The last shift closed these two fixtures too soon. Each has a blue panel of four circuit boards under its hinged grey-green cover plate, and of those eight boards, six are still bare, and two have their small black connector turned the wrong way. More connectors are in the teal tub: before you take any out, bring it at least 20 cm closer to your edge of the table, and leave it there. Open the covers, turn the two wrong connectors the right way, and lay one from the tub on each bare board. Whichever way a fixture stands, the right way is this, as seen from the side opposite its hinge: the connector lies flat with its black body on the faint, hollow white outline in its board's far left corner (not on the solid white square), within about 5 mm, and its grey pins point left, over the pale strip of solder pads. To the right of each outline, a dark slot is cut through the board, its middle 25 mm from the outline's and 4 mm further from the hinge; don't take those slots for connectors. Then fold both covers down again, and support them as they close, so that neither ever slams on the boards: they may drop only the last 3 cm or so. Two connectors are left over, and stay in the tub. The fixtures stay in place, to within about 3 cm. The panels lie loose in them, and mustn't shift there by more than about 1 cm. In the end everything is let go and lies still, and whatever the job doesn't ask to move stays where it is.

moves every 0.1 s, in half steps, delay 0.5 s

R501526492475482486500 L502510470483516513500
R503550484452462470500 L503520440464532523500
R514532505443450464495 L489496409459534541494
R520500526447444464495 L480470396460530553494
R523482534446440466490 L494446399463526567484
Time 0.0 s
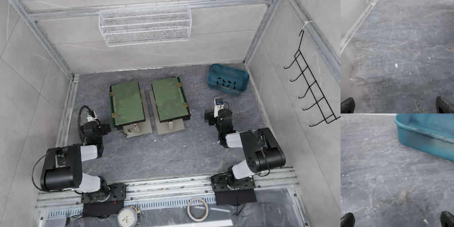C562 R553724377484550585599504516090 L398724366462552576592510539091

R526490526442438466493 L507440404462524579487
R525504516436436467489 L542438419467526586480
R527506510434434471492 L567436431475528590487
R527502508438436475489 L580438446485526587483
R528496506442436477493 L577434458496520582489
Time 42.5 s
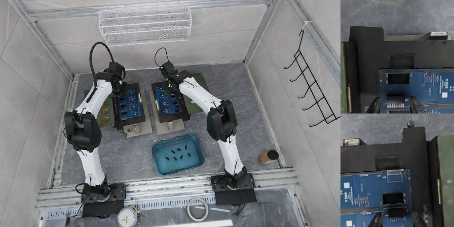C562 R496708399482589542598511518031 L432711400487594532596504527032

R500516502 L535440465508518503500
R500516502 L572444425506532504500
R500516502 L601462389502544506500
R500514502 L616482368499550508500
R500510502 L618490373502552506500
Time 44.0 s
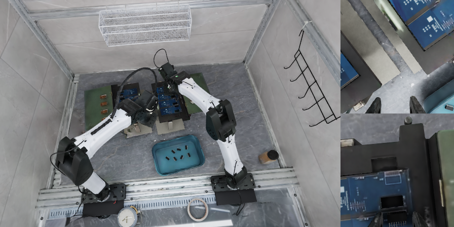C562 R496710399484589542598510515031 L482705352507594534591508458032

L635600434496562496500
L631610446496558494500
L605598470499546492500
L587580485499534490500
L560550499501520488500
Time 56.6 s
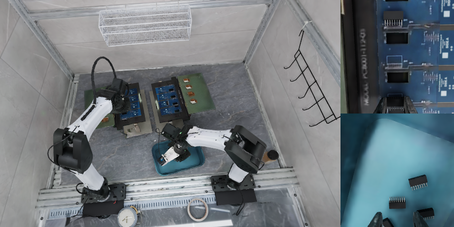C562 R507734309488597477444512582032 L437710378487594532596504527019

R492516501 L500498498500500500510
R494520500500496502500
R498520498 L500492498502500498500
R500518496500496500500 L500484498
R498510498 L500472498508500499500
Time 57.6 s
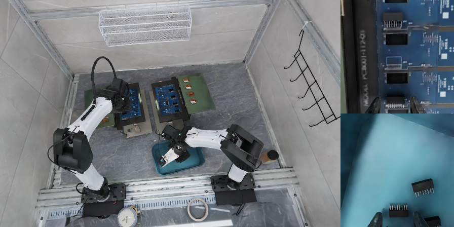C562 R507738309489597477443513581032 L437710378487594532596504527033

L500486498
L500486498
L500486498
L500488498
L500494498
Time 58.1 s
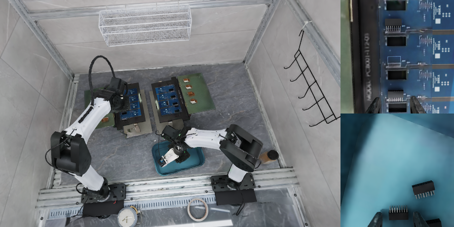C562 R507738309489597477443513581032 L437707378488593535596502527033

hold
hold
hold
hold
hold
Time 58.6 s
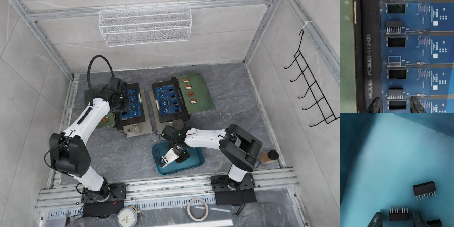C562 R507738309489597477442513581032 L437705378488592537596501527033

R498500500500500500480
R498500500500500500480
R498500500500500500489
R498498502500500500493
R496492504502500504493
R494484504504500506493
R504474500502506502490
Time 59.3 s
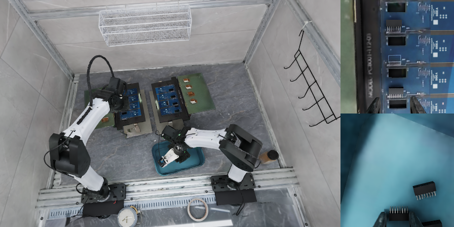C562 R507739309490597477442513581019 L437705377489593536596501527033

R514464495500510500490
R521434510498534494504
R526408522499556488500
R521380564501590486500
R523366594501616486490
R527372622501634486490 L505490486498500502500
R532386635499640486504 L510480473494498504500
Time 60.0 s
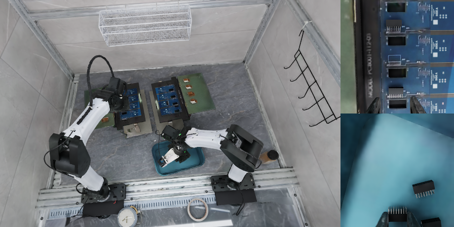C562 R507737309489597477444513582019 L437705377489593536596501527033

R531412643497642486500 L550478444492508503500
R531440649493644485500 L588478421494516504500
R530468655493644489490 L618488399494524504500
R528478659494644494490 L621502387492526505500
R522492664500634500504 L613524384487524507500
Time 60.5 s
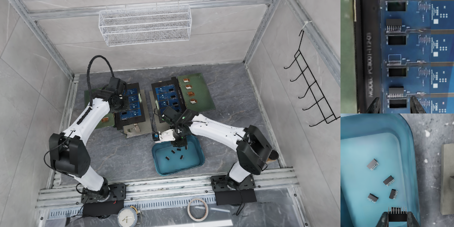C562 R502710328478597491504510599019 L437705376488593534596502527033

R513502667504624504500 L609534388489522509500
R512516635506596506500 L609542390491522509500
R510524603506572504490 L611546392493524510500
R514528551502544500490 L612560396493524510500
R514524525502528498504 L614574402491526509500
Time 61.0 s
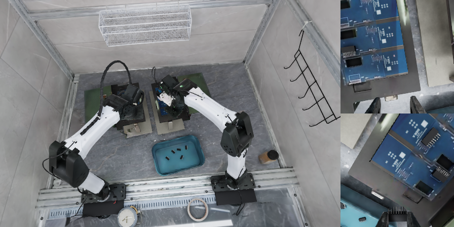C562 R498701364480598508577511562019 L463700359496594534600501506033

R515518509502516498500 L617592415491526509495
R514518505502512498500 L624598425494528506495
R512510507504508498500 L621606437494526502500
R507498511506508498490 L621606445494526498500
R507492513508506501490 L595594461494520496500
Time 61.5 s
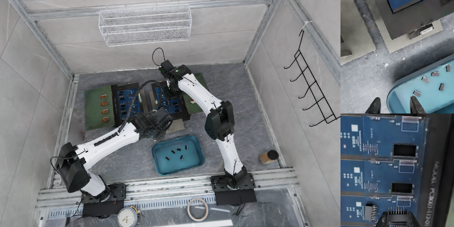C562 R497707385483597517596512526019 L491706336503595530598503482033

R507490513508506501504 L572580473496514496500
R507490513508506501500 L543562487498508496500
R507492511506506498500 L524550496
R508492507506506500490 L510542497500504500500
R506490504 L500542494498502506500
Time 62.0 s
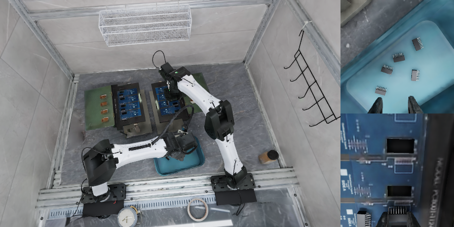C562 R498710385485598515596511524019 L513727322503597524592506462028

R504490502504502500504 L491542489497502510500
R504486502 L489540489497502510500
R502486500 L489532489497502508500
R502488500502500502490 L491530489497502508500
R500488500 L489530489497502508500
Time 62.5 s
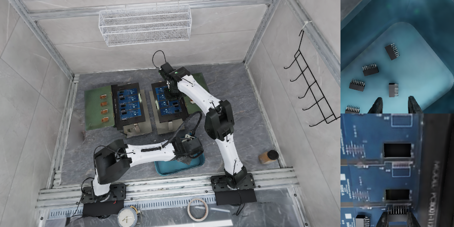C562 R498711386485597517597511522019 L519732322508597524592502461028

R500492500500500502504 L489530489497502508500
L489528489497502508500
L491520491498502506500
R500500500498500500490 L496510496
hold
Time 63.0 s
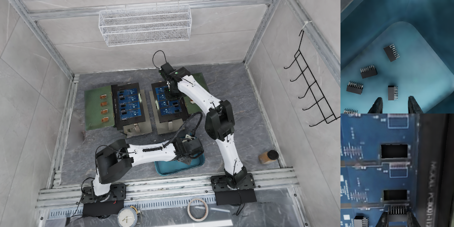C562 R499710386486597519597510522019 L519733322508597524592502461028

R498500500500498500504
hold
hold
R498502498498500500490
R500504500 L500506500
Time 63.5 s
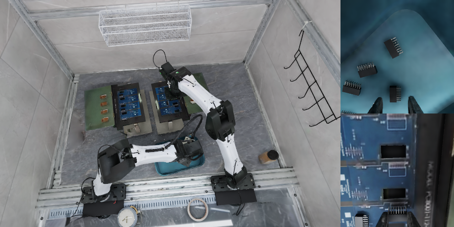C562 R499709386486597519597510522019 L518737320505597523591505460028

R502508500498500500504 L502514502500502498500
R502510500 L500520500
R502512500 L498522500500500502500
R500512498498498500490 L500514502
R498512498 L502506502
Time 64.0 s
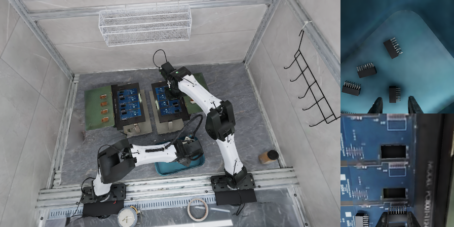C562 R499709386485597519597510522019 L518737320505597523591505460028

R498512498498498500504 L504498502
R498512498 L504496502
R500512498 L504496502
R500510498498498500490 L504496502
R500508500 L504496502
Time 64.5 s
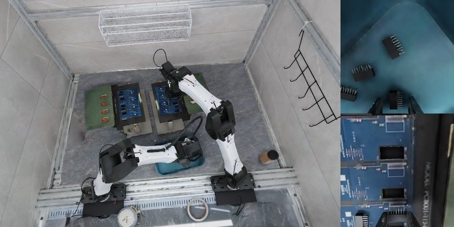C562 R499709387485597519597510521019 L517741320504597522591506459028

R498502502500500500504 L504496502
L504496502
R500502502500500500490 L504496502
L504496502
R500502500500500500504 L504496502
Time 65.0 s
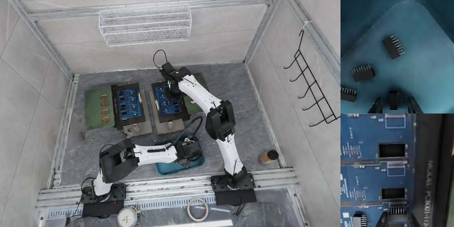C562 R499710386485597518597511522019 L517741320504597522591506459028

L504496502
R500502500500500500490 L504496502
L502496502
R500502500500500500504 L502496504
hold
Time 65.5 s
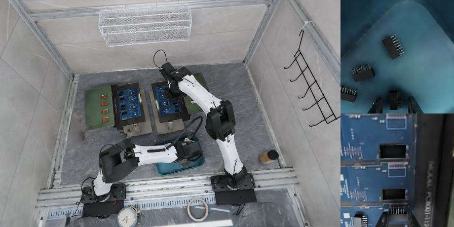C562 R499710386485597518597511522019 L517741320504597522591506459028

R500502498500500500490
hold
R500498500500500500504
R500496500
R500494502502500500490
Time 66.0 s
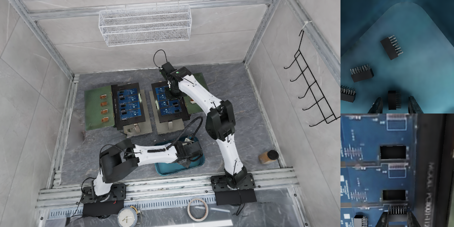C562 R499710386485597518597511522019 L518740320505597522591505459028

R500494500
R500494500500500500504
R500496502
R500494502502500500490 L498502500500500500480
R500494500 L498502498500500500480
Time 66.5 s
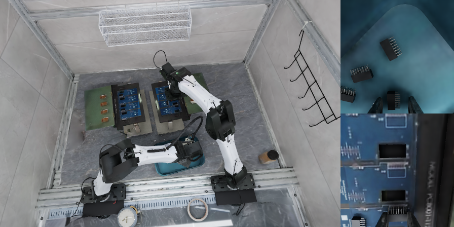C562 R499711386485597518597511522019 L518740320505597522591505459028

R500496500500500500504 L500502498500500500490
R500496500
R500496502500500500490 L500494500500500498500
L502488502502500496500
R500498500500500500504 L496478496500506498504
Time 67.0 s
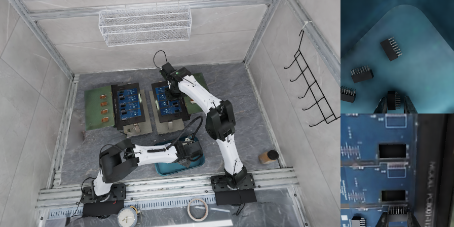C562 R499711386485597518597511522019 L518740320505597523591505459013

R502502496 L491468491498510498500
R502504496498500498490 L475442492496524502500
R502504496 L458418493492540505500
R502504496498500498515 L421398508489552507500
R502504498500500498515 L390390528485560507500
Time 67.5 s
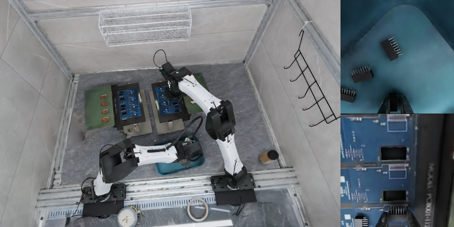C562 R499710387485597519597511522019 L518740320505597523591505459013

R500502500500500500511 L366394542485566507500
L354408541485572509500
R500494500 L353432539485574509500
R500488500504500502500 L357446537485576507500
R502476498506504502500 L362452548488574501500
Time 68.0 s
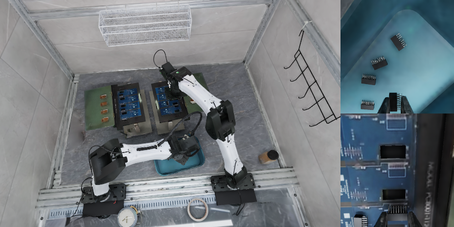C562 R499710386485597518597511522033 L511726323508598520583504444012

R506464498508508505500 L369448556492574495500
R501448482510514507500 L377446567501574490500
R500436468514522507500 L380450571505574486500
R502446416512528505500 L382472573507564486500
R504464370510532503500 L384494577505554486500
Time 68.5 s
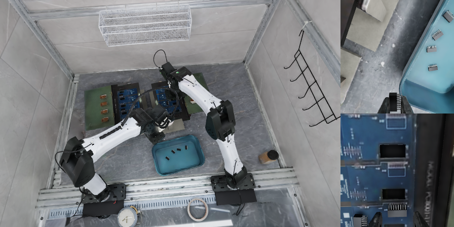C562 R499710386485597518597511522033 L482712338508599512563504423012

R504488342510532503500 L415522558501544488500
R504496346514536505500 L445532542501534488500
R505512362519538510500 L487534513499528488500
R504526372521540512500 L514530501499522486500
R501550384525542516500 L520526496499516488500
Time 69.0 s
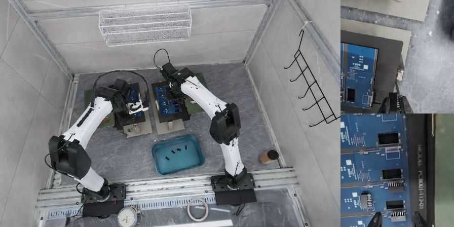C562 R501703375487597522599510513033 L452704356514598513541506409012

R496562395529544520500 L521526490495512488500
R496596417529542514500 L519520489495508490500
R497620438532540506500 L519514491495508490500
R494616471528534502500 L519512491495506490500
R494606496524530500500 L517512491495506490500
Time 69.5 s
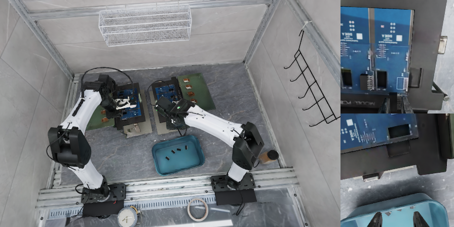C562 R502707341490595529600510501033 L443709361516598511531505405012

R497576514520522502500 L517510491497506490500
R502552520516516501500 L517510491497506490500
R507532519512512499500 L515510491497506492500
R509526515510508497500 L512504495496504494500
R513522511508506495500 L508502497
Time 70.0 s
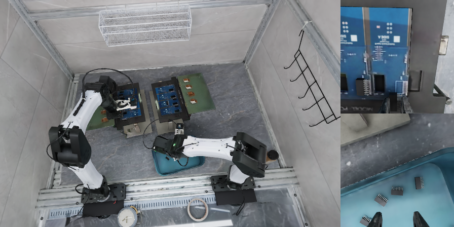C562 R504726325496592539599509490033 L443710361516598510530505405012

R515518507506506494500 L504502498
R515516507506504494500
R516514505505504492500
R516514505505504492500
R516514505505504492500
